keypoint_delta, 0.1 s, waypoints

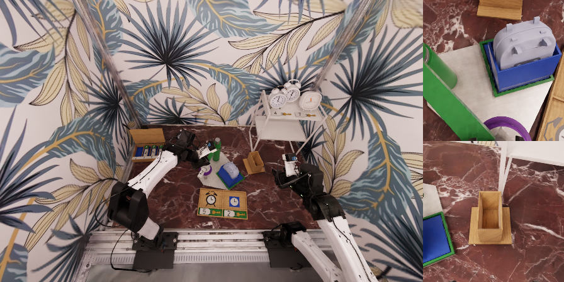R 330 648 344, -15 57 81, 98 0 19, 51. L -7 702 423, 64 74 22, 32 0 -95, 26. Camera 887, 2 79 62, 100 -3 0

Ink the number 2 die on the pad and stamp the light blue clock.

R499500499506499502498500500 L502467503483512510492512482
